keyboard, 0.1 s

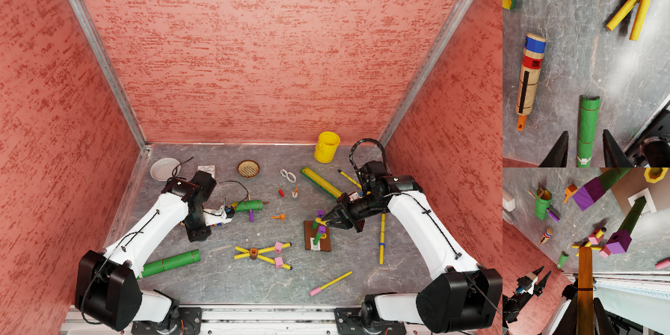R 235 681 349, -65 76 4, 57 52 -64, 13. L -152 746 336, 2 100 2, 38 1 -93, 33. Camera 883, 1 77 63, 100 -1 0

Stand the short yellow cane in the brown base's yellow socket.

R> d3 r1 k1 e2 x13
